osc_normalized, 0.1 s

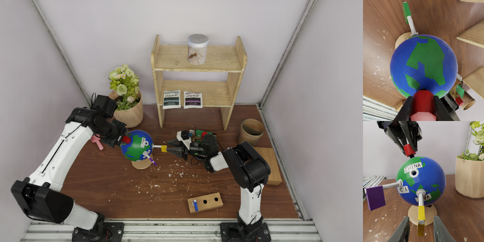R 325 15 155, 11 99 -1, 99 -11 -4, 30. L 312 201 235, 28 -27 -92, 82 -43 37, 28. Camera -125 -42 883, 64 0 -77, 0 -100 0

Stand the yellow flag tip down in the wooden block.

[0.000, 0.000, -0.011, -0.003, 0.010, -0.001, 0.35, 0.000, 0.000, 0.000, 0.000, 0.000, 0.000, 0.71]
